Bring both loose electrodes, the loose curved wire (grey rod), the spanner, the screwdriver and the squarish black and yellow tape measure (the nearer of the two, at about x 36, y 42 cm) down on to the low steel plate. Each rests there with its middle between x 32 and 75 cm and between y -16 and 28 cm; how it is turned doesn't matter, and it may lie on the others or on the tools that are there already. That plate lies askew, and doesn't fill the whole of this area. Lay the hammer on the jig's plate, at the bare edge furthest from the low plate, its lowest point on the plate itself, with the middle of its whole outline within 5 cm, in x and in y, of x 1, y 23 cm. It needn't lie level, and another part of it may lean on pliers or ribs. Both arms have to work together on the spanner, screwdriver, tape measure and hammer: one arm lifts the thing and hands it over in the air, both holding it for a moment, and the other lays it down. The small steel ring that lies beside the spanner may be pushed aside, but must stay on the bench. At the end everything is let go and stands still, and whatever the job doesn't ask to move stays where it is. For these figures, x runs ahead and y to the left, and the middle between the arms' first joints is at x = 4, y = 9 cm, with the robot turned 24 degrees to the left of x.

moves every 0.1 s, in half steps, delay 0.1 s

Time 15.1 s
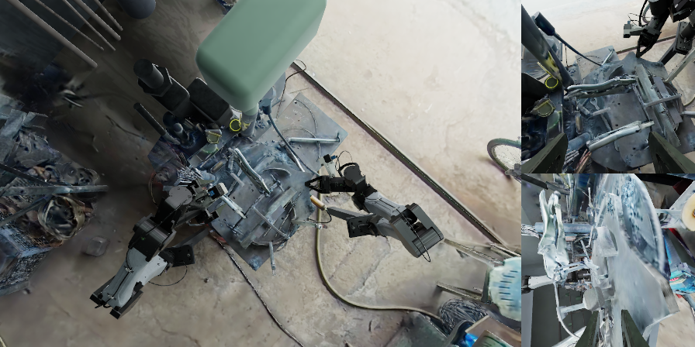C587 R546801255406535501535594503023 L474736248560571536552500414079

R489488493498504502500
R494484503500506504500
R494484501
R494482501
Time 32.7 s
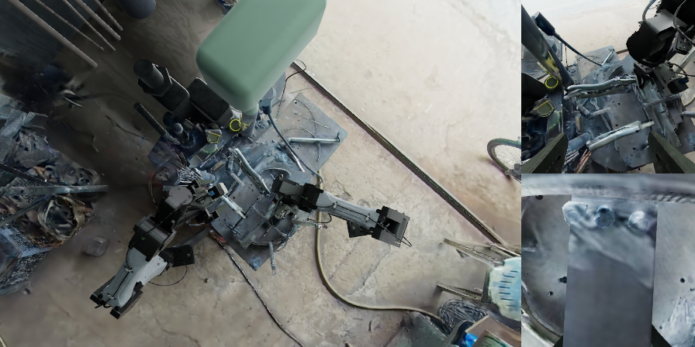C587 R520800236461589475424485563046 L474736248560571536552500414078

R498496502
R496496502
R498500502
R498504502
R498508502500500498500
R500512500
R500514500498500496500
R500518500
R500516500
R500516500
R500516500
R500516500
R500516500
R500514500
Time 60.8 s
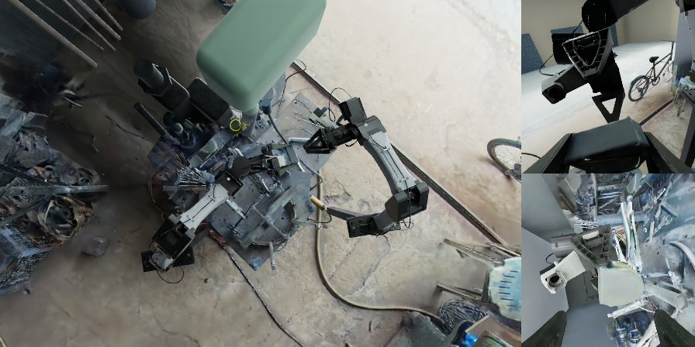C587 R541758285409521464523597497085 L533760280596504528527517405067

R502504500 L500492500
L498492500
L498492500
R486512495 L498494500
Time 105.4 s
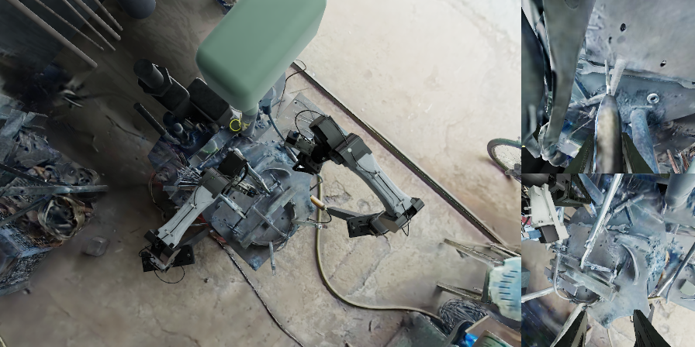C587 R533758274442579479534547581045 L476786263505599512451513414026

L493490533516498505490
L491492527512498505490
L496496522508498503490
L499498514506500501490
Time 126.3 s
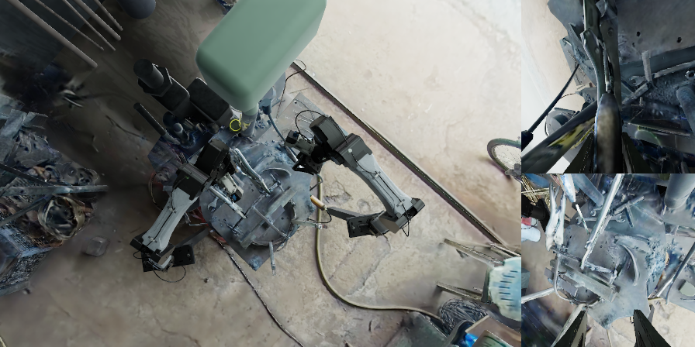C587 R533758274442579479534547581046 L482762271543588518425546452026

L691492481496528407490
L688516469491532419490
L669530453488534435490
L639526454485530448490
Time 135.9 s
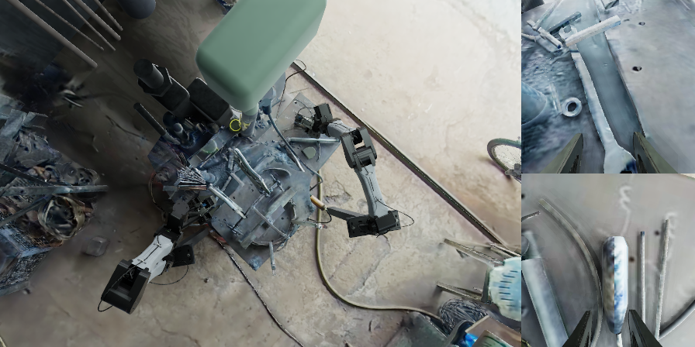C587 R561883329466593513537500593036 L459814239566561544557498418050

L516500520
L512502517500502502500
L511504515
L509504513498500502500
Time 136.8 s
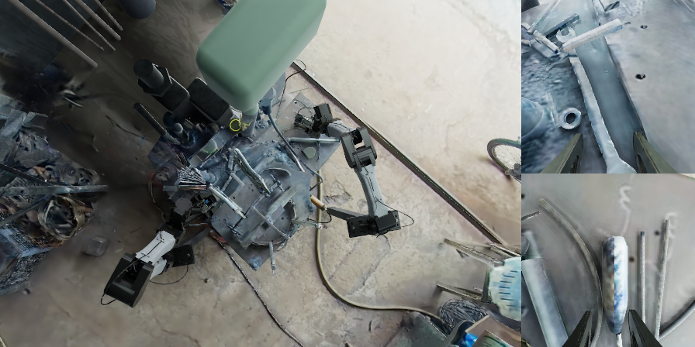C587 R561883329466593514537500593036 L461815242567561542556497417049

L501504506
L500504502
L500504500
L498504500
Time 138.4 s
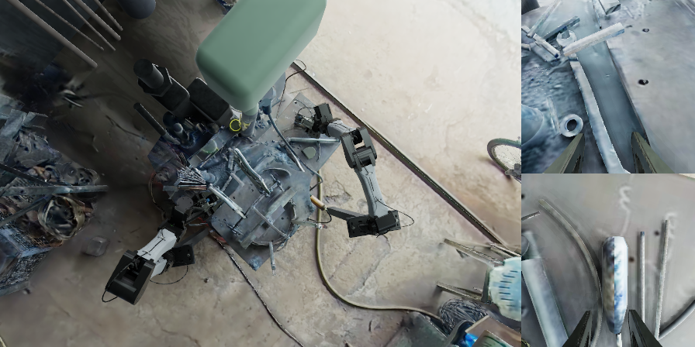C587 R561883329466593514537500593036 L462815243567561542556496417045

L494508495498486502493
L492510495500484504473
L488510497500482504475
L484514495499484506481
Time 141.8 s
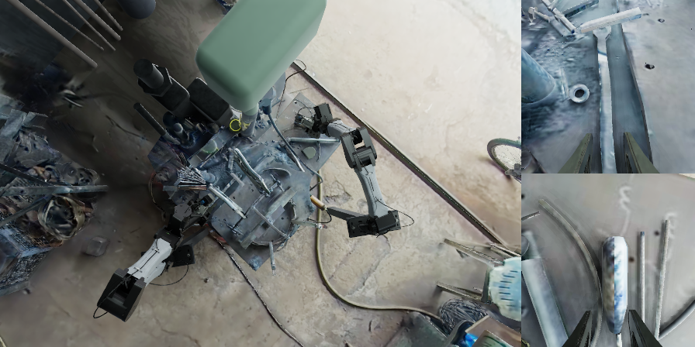C587 R561883330466593514537500593036 L455814237557568546569490428031

L489458471497508488490
L491448471497508488490
L491440471499506486490
L494430477503506484490
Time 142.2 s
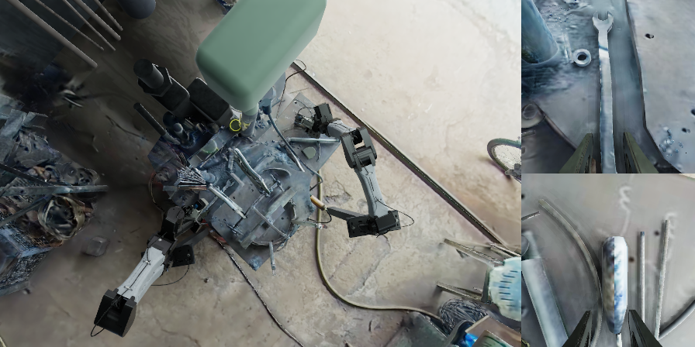C587 R561883330466593514537500593036 L448814229554575539571485432031

L497422486510504483490
L512424503516508481490
L520428522520508482490
L525432530522508484490
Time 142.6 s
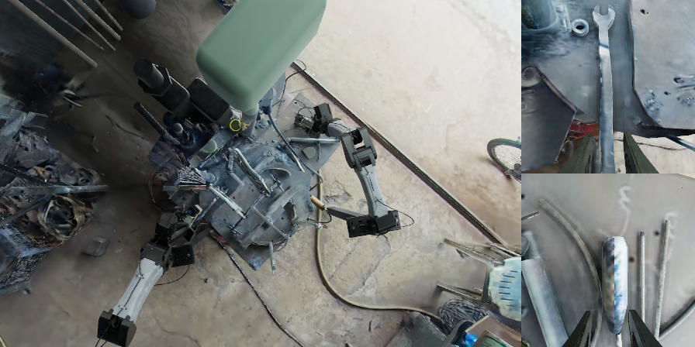C587 R561883330466593514537500593036 L444812223553577536573481434031

L525434530522510484490
L525434530522510484490
L525434530522510484490
L526436528521508486490
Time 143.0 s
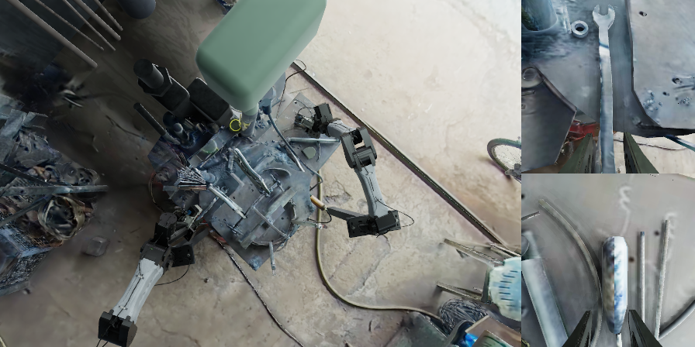C587 R561883330466593514537500593036 L445811224555575537572481433031

L522448522517506488490
L515470509509506491490
L510490501500504496490
L506496499
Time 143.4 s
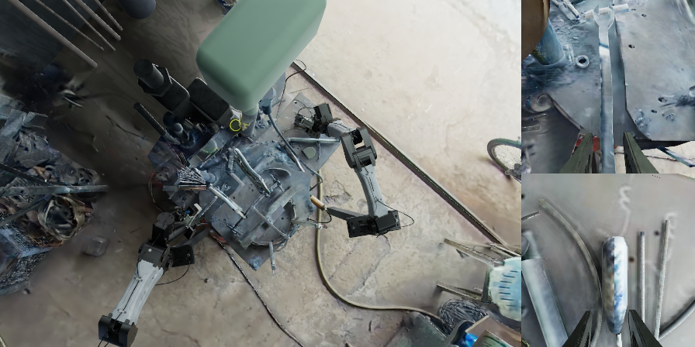C587 R561883330466593514537500593036 L447805227559570541569483430031

hold
hold
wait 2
L491490489499500506490
L482480476499502514490
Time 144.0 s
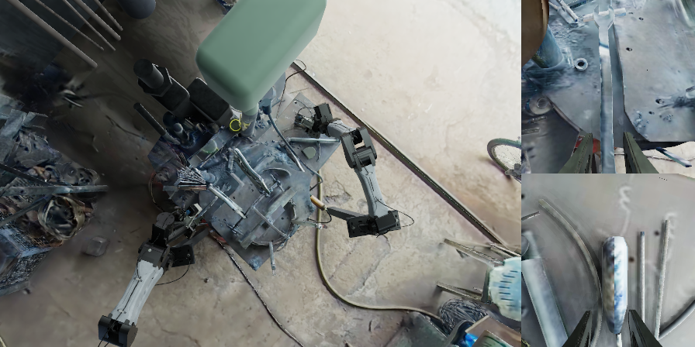C587 R561883330466593514537500593036 L447804227559569541569482430031

L473470469498504520490
L471462471504506522490
L467464471504510526490
L467466469503512528490
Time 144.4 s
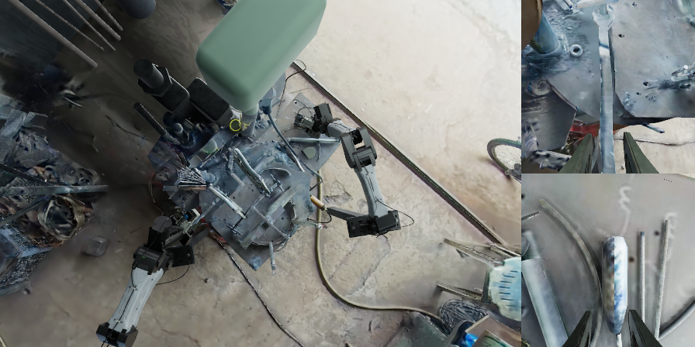C587 R561883330466593514537500593036 L443798219553577535569485429031

L467464471503514528490
L467466469503514528490
L469464471506514525490
L471462469506516523490
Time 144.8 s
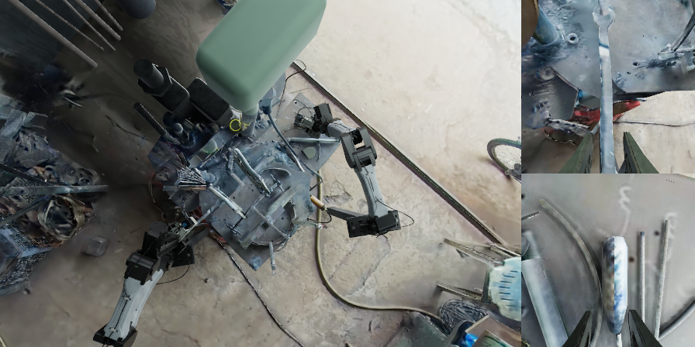C587 R561883330466593514537500593036 L439791213546584530565492424031

R506486497 L475454468506522521490
R511470495 L479446466507526517490
R513448489496506498500 L495430465511536507490
R513422491496514498500 L509420463512546501490
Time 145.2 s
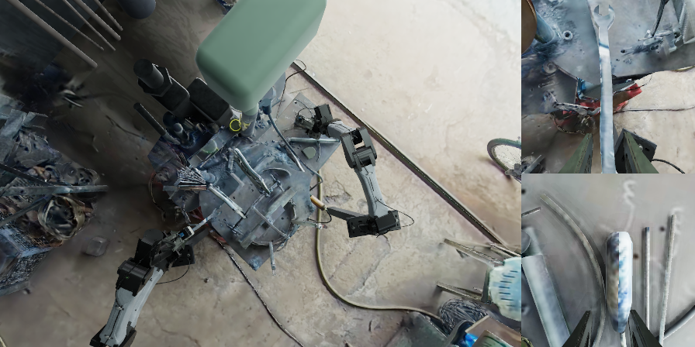C587 R562885326467594511537503593036 L436780207543586527556498417031

R507370493496528498500 L544414478513554487490
R503336484492542497500 L571414492514558475490
R503314468486554499500 L598430525513544473490
R500310456482562498500 L614438553515530473490
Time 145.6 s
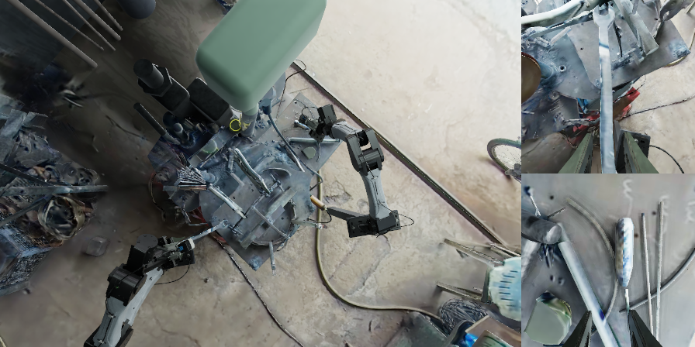C587 R565865322471595510551507586036 L445764207559577524532506405031

R492314439478566502506 L614460571506506482490
R490320433476568504506 L607480582497488492490
R488322431475570508507 L597498599496470502490
R486324430477572510505 L590506613497460508490
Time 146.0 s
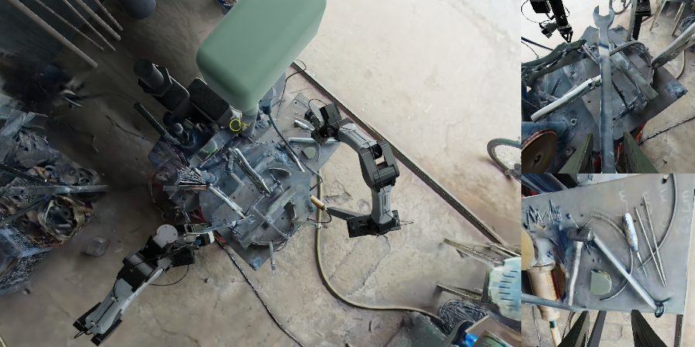C587 R565837312474596505575517564044 L467757221569568525526509404031

R480324430479574512507 L581516622501452512490
R475324425479576514505 L577516628505446514490
R469326427478578518506 L574518633508444517490
R464326430478580522500 L574524637510442521490
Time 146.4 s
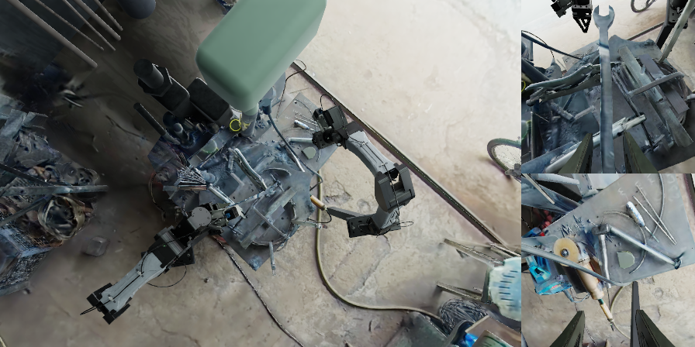C587 R563813302473596504590524537051 L483759238560571536541510409031

R451320443482584526500 L572528637516444522490
R440310454485588529500 L572526637520446522490
R429308465489592531500 L574522635527452515490
R426314473491596533500 L578516634533458509490
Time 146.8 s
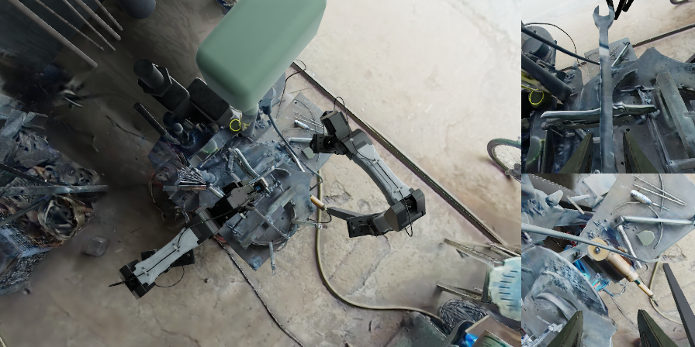C587 R554783293465593508593536493053 L502764261543573553560521423031

R427334487497588534500 L576512617536470501490
R432352496501580534500 L573510603539480496490
R450382501503566528500 L557508580533488495490
R456402502506554525500 L549512557526496498490
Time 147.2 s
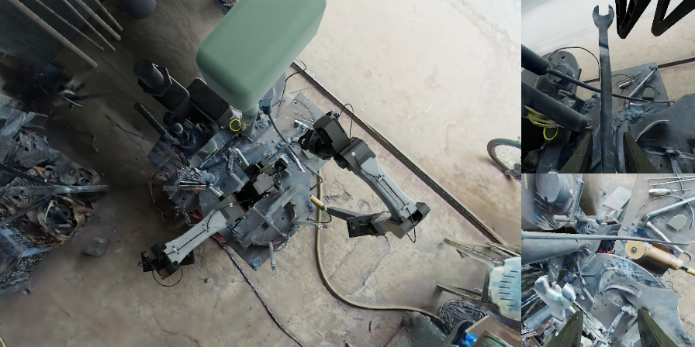C587 R542763292457588522580548464053 L515764278540559570570530435031

R478438504505538514500 L527518529514500505490
R495472506501526506500 L507514515509498509490
R506494505500516500500 L495506510505496507490
R506498503500510498500 L495502510506496505490
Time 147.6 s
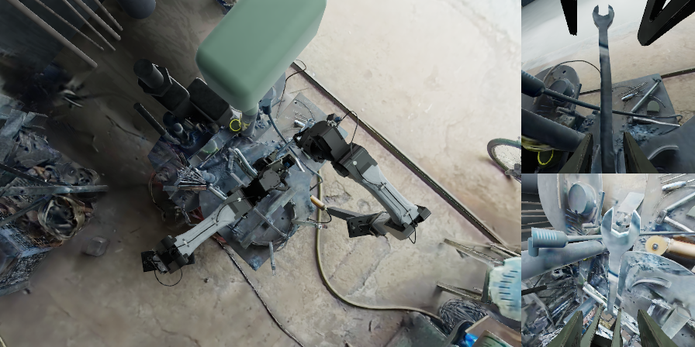C587 R537753292454583531568556452053 L521766282543554572569533435031

R504496500502506498500 L493502507506494505490
R504494500 L493504507504494504490
R502494498 L493506507503494506490
R502494498 L495504506502496504490
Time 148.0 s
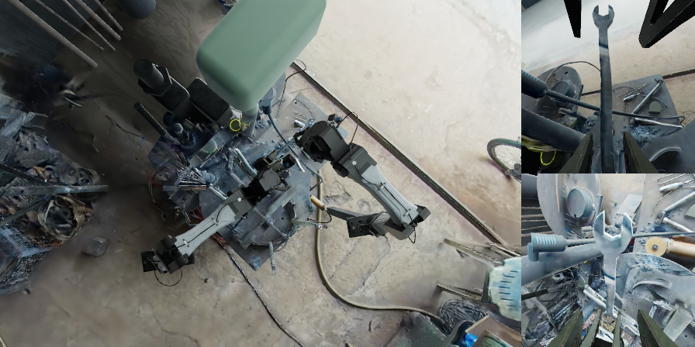C587 R537753293455583532567555451053 L521765283541553574569534437031

R502496498 L498506504
R502496498 L498506500
R502496498 L498504498
R500496498
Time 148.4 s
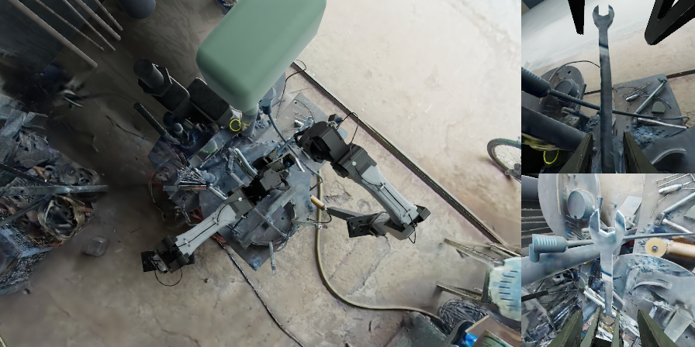C587 R537753293456583533567555451053 L521766283540553575570536438031

hold
R491512505
R483528512502498502500
R474544518
R474568516
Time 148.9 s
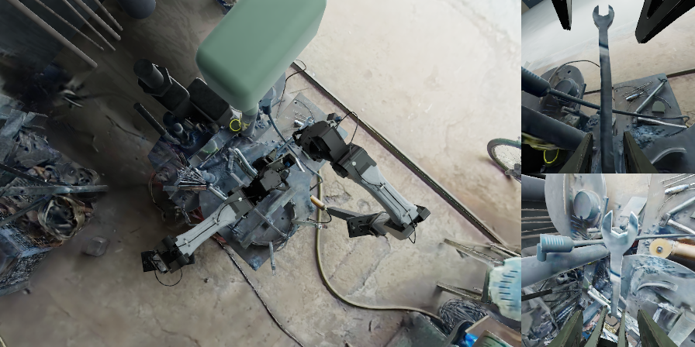C587 R535752295453581536565559453053 L521766283540553575570536438031

R477576514495498493500
R479576514495498493500
R489558507495500493500
R498542502495500493500
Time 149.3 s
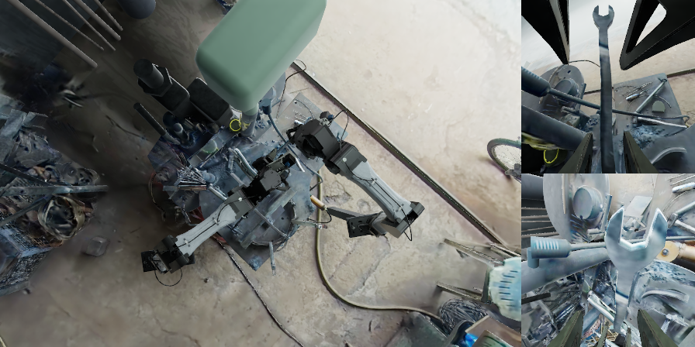C587 R531759297453581535566559453053 L521766283540553575570536438031

R500532500497500494500
R500532500496500496500
R500532500496500496460
R500532500494500495460
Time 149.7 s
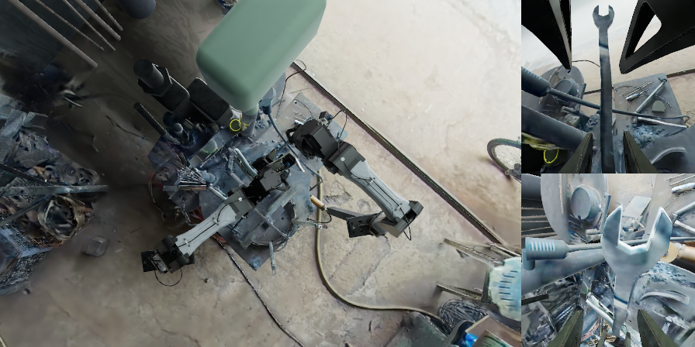C587 R531760297453581535566558453044 L520766284539553575570536438031

R498522500496500498480 L504502498
R496514502 L513500491500506498490
R498512502 L515500489500508498490
R498510500 L513500489500508498490
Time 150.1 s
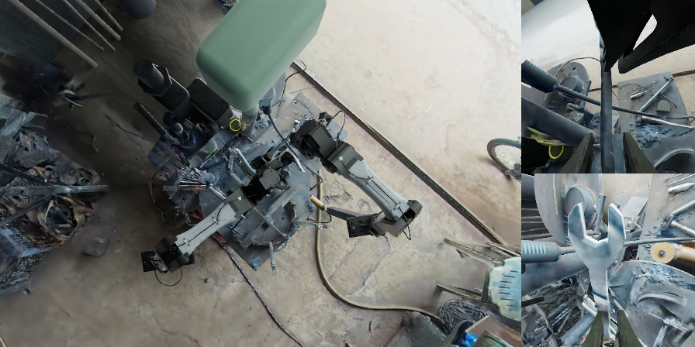C587 R531762297454582534567557453015 L518766285536553576571537441031

R498510500 L513500489500508498490
R498510500 L513500489498506498490
R498506500 L513498491500506498490
R498504500 L513496491500506498490
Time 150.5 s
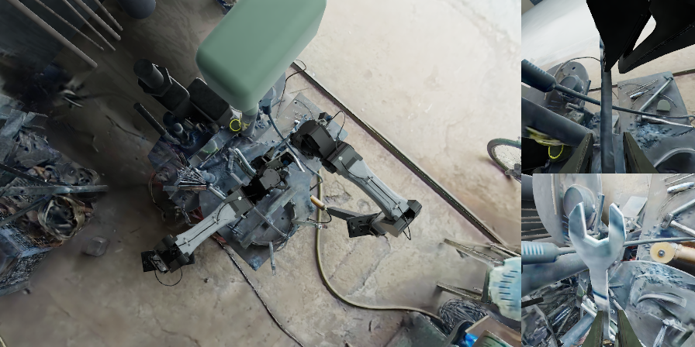C587 R532763297455582534567557452015 L518767285536554576571537440031

R498504500 L513496491500506498490
L511496491500506498490
L511496491500506498490
L511496491
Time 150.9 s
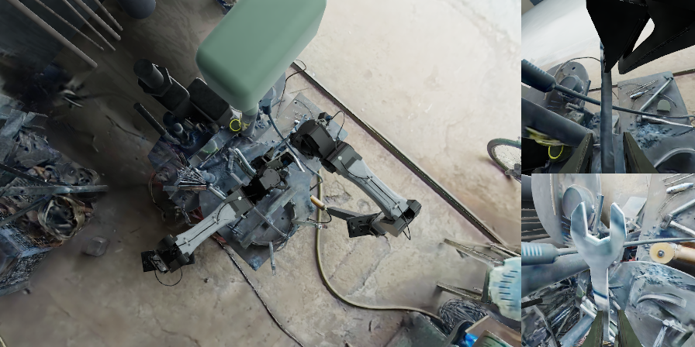C587 R532764297455583534567556452015 L518767285536554576571537440031

L511494493
L511496493
L511496493
L509496493
L509496493
L509496493
L509496493
L507496493
L507496493
L507496493
L507496493
L507496493
L507496493
R500494498 L507496493
R502490496 L507496493
R504488496500498500515 L507496493
R505484494500498500515 L507496493
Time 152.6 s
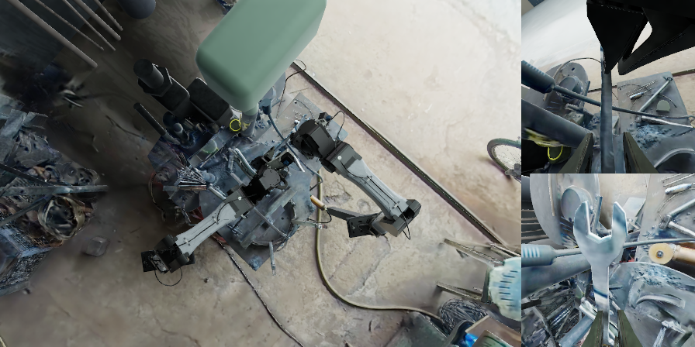C587 R532764297456583534568555451021 L519767284538553575570537439031

R504480496502498502532 L502496496
R502474500504500504524 L491498505
R502472500504500504512 L481498512500490502490
R504472502506500505500 L472498522500488502490
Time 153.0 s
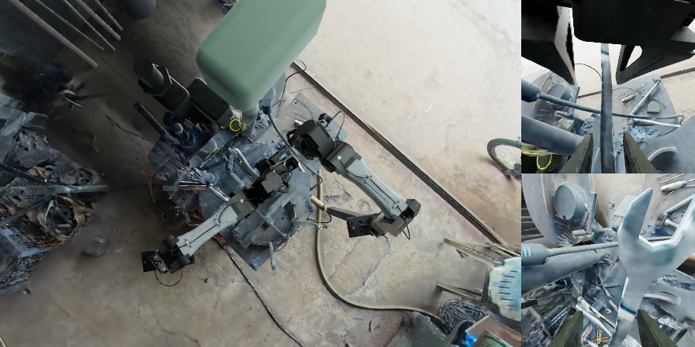C587 R532765296457584532568554451053 L523766281543553573567535434031

R502470502506500505500 L474498522500488502490
R504470502506500505500 L474498520502488502490
R504470502506500505500 L476498520502488502490
R504470502506500505500 L476498520502488502490
R502470502506500505500 L478496518502490502490
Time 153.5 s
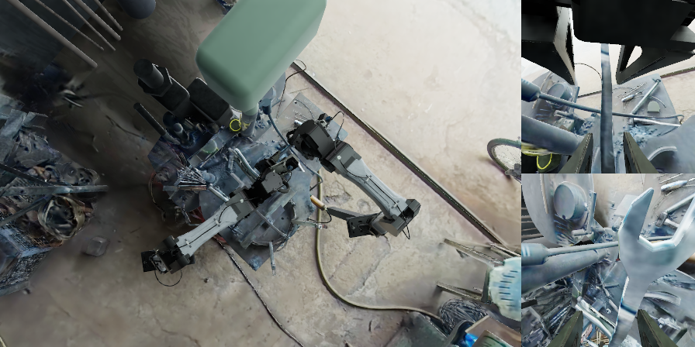C587 R532765296456584531568554451053 L523766281543554573567535434031

R502472502506500505500 L483496514502490502490
R502474500506500503500 L487496513502492500490
R502480498 L491496509502494500490
R504484498 L493496507
